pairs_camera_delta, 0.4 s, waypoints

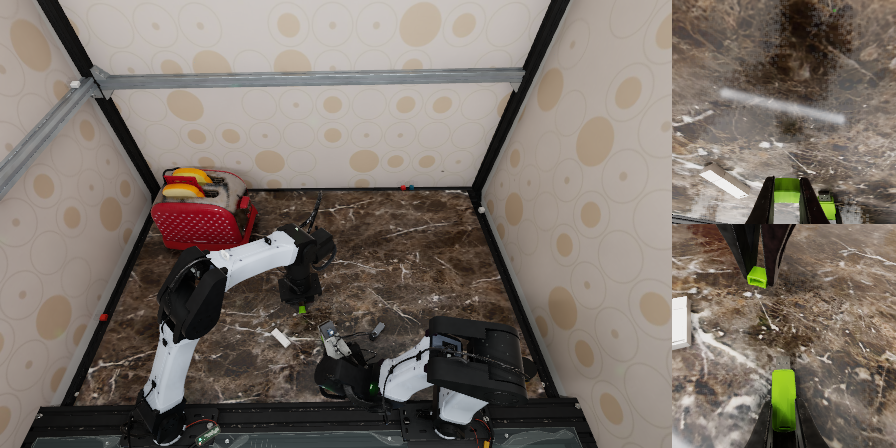R -14 310 853, -37 -18 91, 87 -41 27, 17. L -91 219 895, -1 76 66, 97 -14 18, 17. Camera 867, 0 -65 -76

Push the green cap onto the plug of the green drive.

R: position x=-11 y=+1 z=+4 rotation rx=+0.2 ry=-3.8 rz=+0.6 grip=-6 | L: position x=+19 y=+19 z=-7 rotation rx=+1.8 ry=-9.6 rz=-13.9 grip=-8
